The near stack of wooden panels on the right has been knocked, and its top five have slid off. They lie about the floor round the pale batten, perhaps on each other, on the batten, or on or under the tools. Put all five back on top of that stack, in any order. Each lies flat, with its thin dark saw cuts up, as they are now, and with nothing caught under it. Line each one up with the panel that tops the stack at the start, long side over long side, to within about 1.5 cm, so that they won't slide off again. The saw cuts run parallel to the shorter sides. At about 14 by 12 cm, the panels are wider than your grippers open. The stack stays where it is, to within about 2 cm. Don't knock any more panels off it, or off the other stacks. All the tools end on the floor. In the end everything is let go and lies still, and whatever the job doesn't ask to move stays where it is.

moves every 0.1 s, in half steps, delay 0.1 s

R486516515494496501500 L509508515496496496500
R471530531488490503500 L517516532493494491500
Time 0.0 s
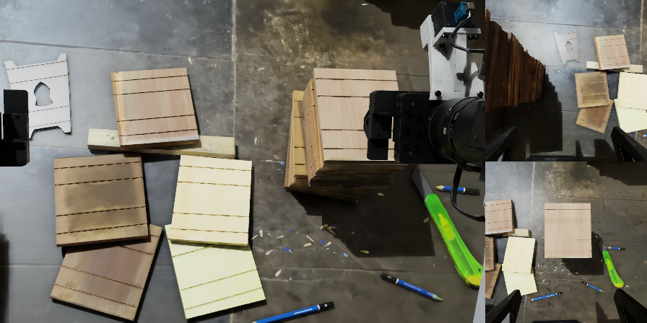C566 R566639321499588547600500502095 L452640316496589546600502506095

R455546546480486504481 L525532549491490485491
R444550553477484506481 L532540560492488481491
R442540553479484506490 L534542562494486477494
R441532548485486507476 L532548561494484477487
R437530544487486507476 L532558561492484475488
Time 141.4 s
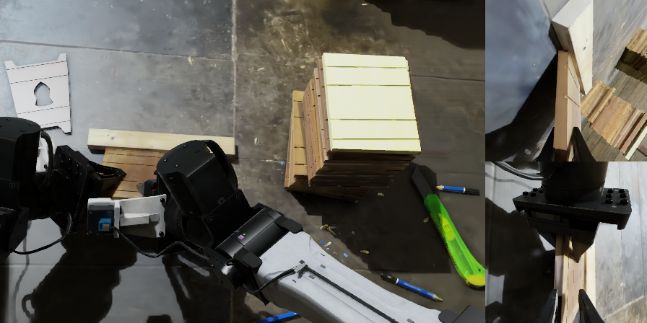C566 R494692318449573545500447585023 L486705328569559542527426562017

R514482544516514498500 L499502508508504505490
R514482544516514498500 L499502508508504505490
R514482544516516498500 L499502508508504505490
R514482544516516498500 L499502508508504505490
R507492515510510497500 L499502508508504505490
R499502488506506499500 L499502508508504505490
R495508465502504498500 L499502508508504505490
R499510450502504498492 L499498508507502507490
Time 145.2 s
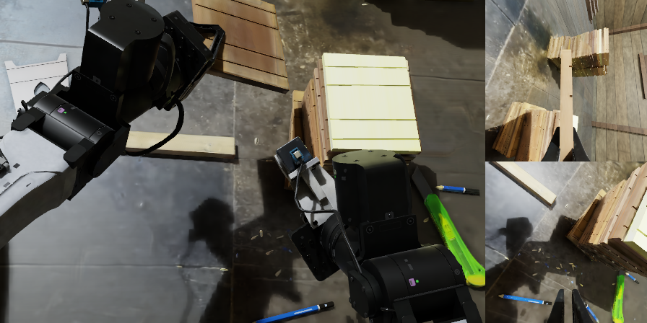C566 R549672307496585553583473549010 L516650355560535572538408513010

R536484483493532513500 L560424508518496478492
R536484483493534513500 L566428501516498478492
R532490483493534513500 L569434497515498475492
R528490485493530513500 L562438498512496477492
R530492485493534513506 L571444491511498475492
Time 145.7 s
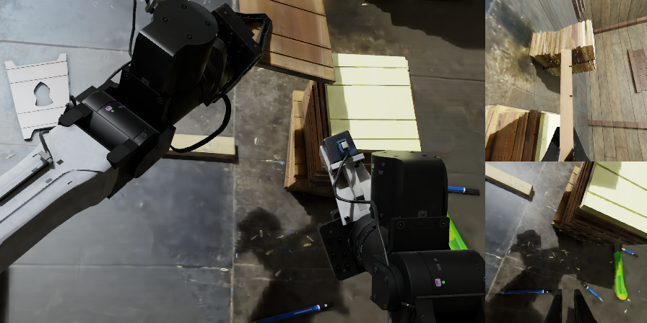C566 R558670305505587550593478529014 L530644355562527573536407504010

R530492485492536515506 L574450487509498475492
R525492486495532514500 L565452490509496475492
R525496486493534513500 L568464485505496474492
R527498489492536515500 L568474481503496474492
R523498490495532514500 L558474484501496472492
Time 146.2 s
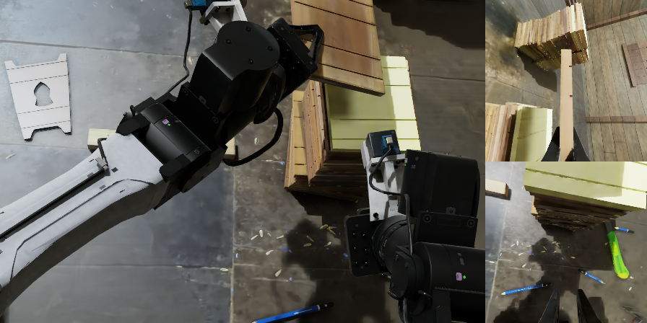C566 R565669302511589545598484509019 L544643351564523573535406499010

R527502493494536516500 L558488480499496474492
R527504493494536518500 L552492483497496474492
R520502496494530516500 L539484488497494474492
R518506500494530516500 L533486489496496476492
R516508502496528516500 L527484491496494476492
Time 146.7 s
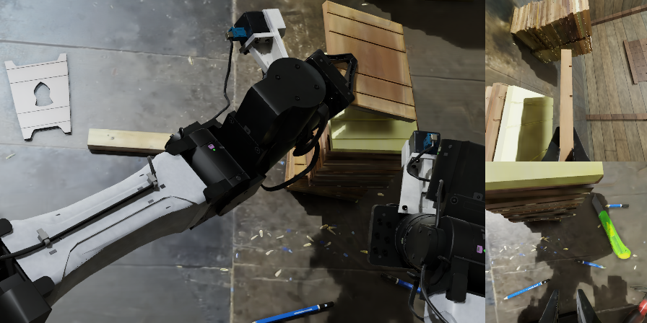C566 R573671301514592536598490486019 L556650346565524572535406500010

R520512502494530516500 L523484492496494476492
R510506503499522512500 L519480494496496476492
R503506506499518510500 L513478495496496476492
R503504508501516510500 L508474499496496476492
R505508511501516510500 L506474501496496478492
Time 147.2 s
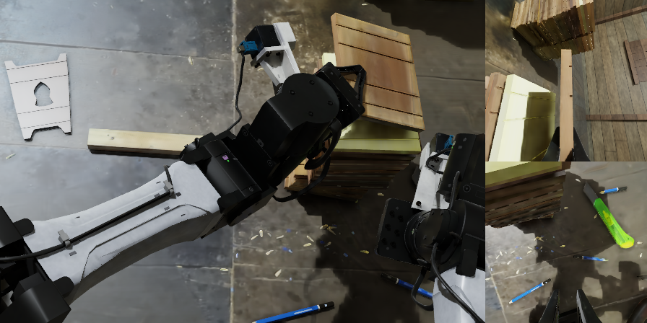C566 R576674301514595529596495472019 L558652345565523573533406500010

R507510513501514510500 L508480499494496479492
R505508513501514510500 L508482497494498479492
R505510513501514510500 L508484497494498479492
R503510510501512508500 L509482495494498479492
R499506510501508506500 L508480497496498480492
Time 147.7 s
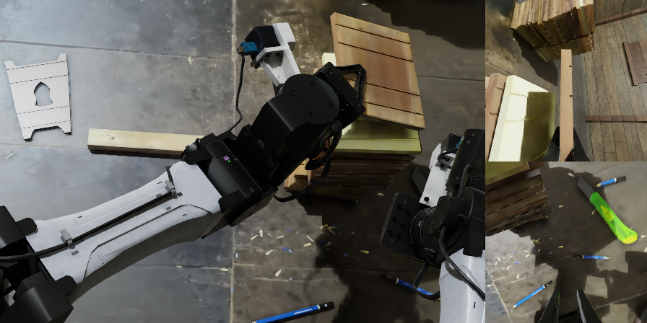C566 R579677302513596526593497464019 L558652345564523573533406501010

R495502508501506506500 L506480497496498480492
R496502504501504506500 L506480497496498480492
R494500503502502504500 L506480497496498480492
R494500503 L506480497496498480492
R494500503 L504484496496498481492
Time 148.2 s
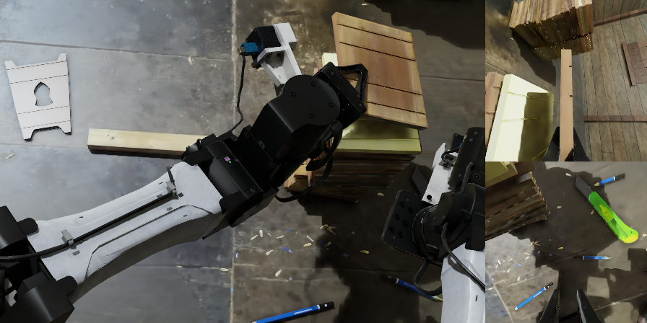C566 R579677302512596526592498462019 L559651345565521573530405500010

R494500503 L502492498495498487492
R496500504 L500500498495498493492
L498504500
L498506500
L498506498
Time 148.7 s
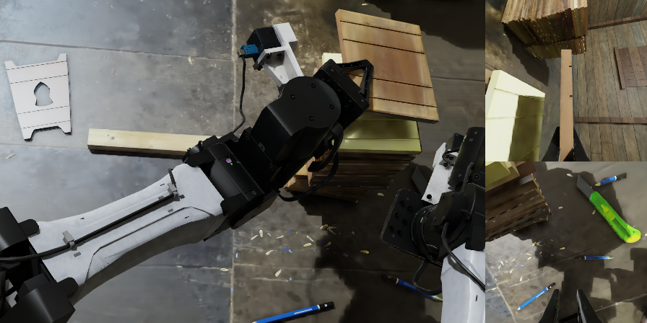C566 R579677303511596526592500461019 L560649345565518573523403503010

L498506498
L498504500
hold
hold
hold
hold
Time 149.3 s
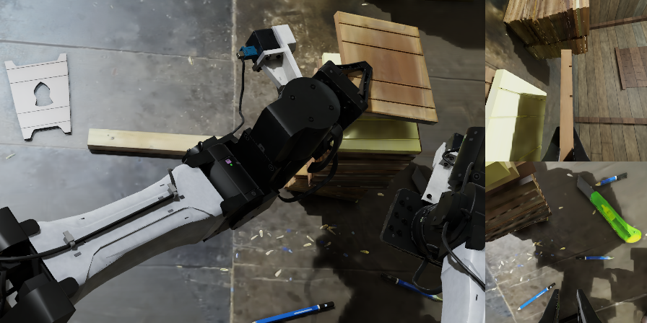C566 R579677303511596526592500461019 L559650345565519573524403503010

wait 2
L500496500
L500494500
L500494500
L501500494504502498492
L499506488
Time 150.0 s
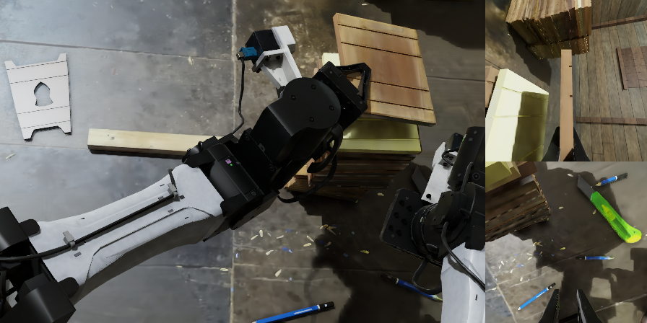C566 R579677303511596526592500461019 L559651345565520573525403504010

L500510482504504496492
L500508478507504495492
L502502482507504491492
L501498488507502491492
L501498494507502491492
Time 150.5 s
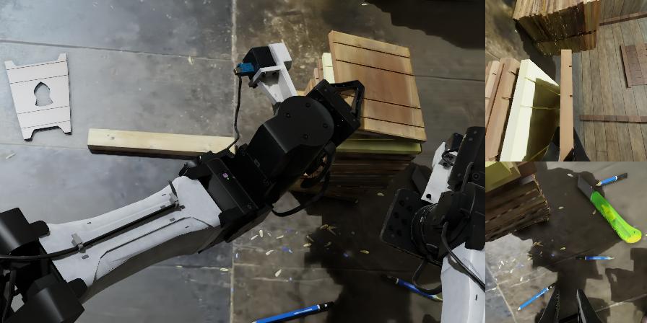C566 R579677303511596526592500461019 L559657342566521572527404504010

L502500496507502491492
L502502496505502492492
L502508498505502492492
L504512498503502492492
L504516498503502492492
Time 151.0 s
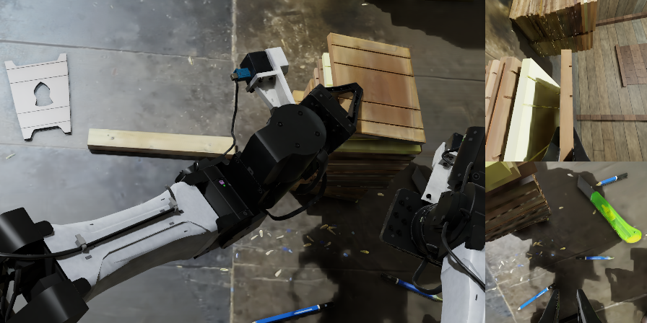C566 R579677303511596526592500461019 L559657342567517573524403501010

L504522498501502490492
L502524498501502488492
L502518498499502490492
L504510500499500490492
L504506500499500492492
